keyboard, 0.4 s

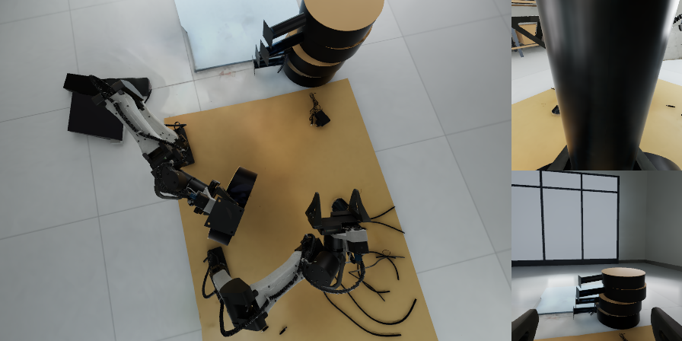R 205 457 0, -8 -37 92, 100 0 8, 94. L -72 540 -41, 86 10 -49, -50 3 -87, 40. Camera 894, 0 99 14, 100 0 0

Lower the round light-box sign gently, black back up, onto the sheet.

R> r1 w1 q1 L> a1 s1 i1 x40
